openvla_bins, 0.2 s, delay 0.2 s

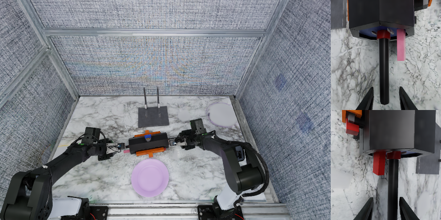R 79 170 949, -52 17 84, -16 -98 10, 39. L -277 212 901, 34 20 92, 16 95 -27, 36. Camera 887, 1 -65 -76

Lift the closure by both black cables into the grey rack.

127 129 130 128 128 128 105 129 128 131 128 128 128 96
